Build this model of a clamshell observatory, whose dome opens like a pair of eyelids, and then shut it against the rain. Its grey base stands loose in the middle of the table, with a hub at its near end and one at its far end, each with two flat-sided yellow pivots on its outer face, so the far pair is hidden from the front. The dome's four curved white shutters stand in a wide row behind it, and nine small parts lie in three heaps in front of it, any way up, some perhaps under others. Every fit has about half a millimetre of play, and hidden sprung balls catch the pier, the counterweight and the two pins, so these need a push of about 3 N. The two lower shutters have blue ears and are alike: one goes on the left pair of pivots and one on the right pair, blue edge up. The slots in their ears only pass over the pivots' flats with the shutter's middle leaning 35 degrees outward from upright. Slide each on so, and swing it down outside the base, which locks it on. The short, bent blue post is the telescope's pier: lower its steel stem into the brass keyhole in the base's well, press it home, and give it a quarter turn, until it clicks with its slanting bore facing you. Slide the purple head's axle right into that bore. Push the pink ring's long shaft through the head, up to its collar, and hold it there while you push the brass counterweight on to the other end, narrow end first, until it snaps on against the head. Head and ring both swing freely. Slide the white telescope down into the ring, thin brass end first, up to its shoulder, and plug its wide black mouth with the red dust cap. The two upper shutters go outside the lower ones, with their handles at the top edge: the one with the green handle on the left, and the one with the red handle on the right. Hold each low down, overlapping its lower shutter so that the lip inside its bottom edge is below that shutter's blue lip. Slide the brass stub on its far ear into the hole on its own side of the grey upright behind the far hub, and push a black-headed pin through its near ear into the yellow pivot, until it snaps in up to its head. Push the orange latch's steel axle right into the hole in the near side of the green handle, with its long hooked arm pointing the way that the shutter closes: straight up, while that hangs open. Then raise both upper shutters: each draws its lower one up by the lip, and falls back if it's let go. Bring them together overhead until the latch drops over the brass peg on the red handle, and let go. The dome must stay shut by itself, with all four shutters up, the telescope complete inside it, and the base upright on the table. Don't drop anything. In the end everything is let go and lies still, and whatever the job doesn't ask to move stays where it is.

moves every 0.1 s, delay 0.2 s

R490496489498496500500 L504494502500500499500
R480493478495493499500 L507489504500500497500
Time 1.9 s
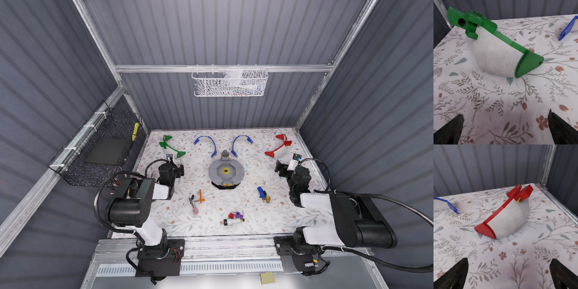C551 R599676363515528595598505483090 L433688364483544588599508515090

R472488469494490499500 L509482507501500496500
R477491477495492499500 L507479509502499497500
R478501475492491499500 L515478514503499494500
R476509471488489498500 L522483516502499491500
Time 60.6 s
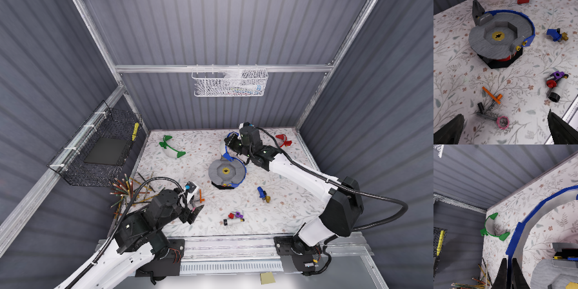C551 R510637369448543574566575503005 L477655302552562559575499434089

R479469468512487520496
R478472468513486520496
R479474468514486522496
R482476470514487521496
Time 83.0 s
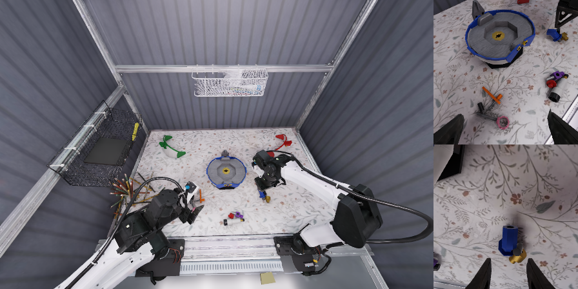C551 R559682327501600509592496538039 L477655302552562559575499434089

R498499500494503500500
R497497498496502501500
R497496498497502502500
R497496497498501502500
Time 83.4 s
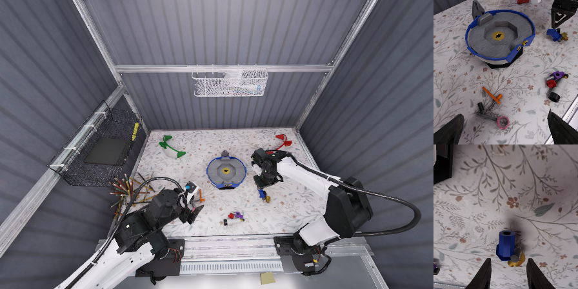C551 R559684328504600504593495536039 L477655302552562559575499434089

R496496498498501502500
R496496498498501502500
R496496498498501502500
R496496498498501502500
R496496498498501502500
R497496498
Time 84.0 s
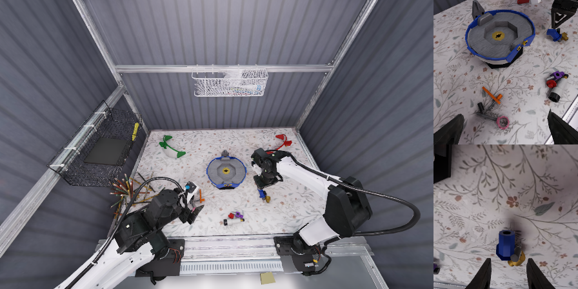C551 R560684328504600504593495535039 L477655302552562559575499434089

R498498498
R499499498
hold
hold
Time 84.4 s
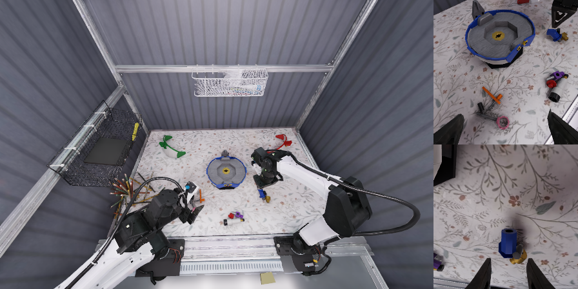C551 R559683328503600503594497535039 L477655302552562559575499434090

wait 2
R500510500
R500517500
R501519499
R502522498500501500500
R503521498
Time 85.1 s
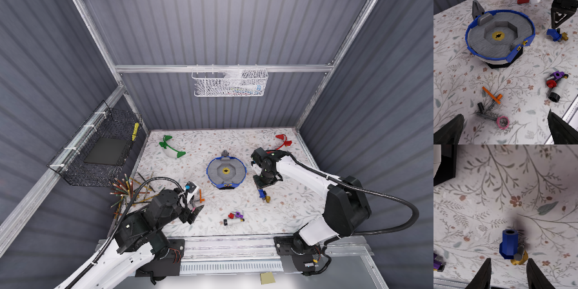C551 R559684328502600502594497535039 L477655302552562559575499434090

R503518499
R502517499
R502515499
R502515498
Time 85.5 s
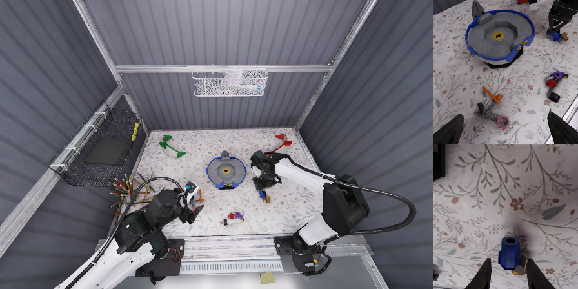C551 R559688328502600502594497534039 L477655302552562559575499434090

R503515497
R503515497
R503514497
R503512497
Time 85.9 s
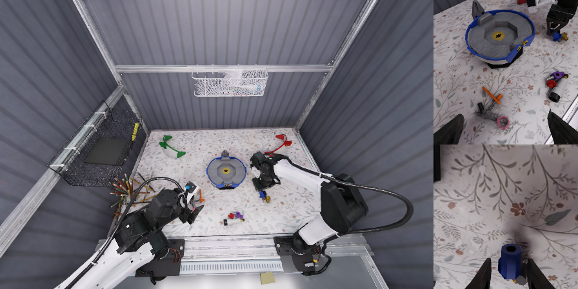C551 R559691328502600503594497534039 L477655302552562559575499434090

R503509497
R503507497
R504507496
R504507496
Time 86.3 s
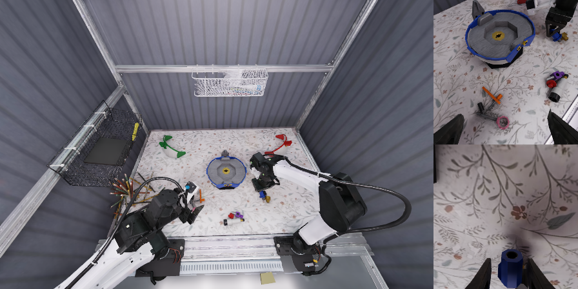C551 R558693328502600503594497534039 L477655302552562559575499434090

R504507496
R504507495
R504507495
R504507495
R504507495
R504507495
R503505496
R502502499
R501502500
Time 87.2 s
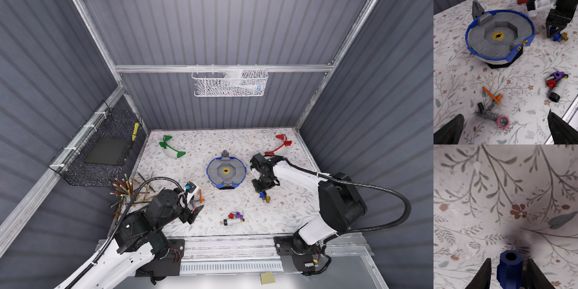C551 R559694328502600502594497534039 L477655302552562559575499434090

R501502499
R501502499
R501502499
R501502498
R501502499
R501502498
R501502498
R501502498
R501502499
R501502499
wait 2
R501501499499500500471
R501501499499500500471
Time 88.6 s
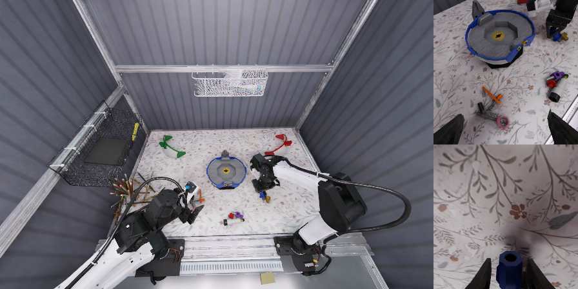C551 R559694328502600502594497534039 L477655302552562559575499434090

R501501499500500500485
R501501499500500499488
R501501499500500499488
R501501499500500499488
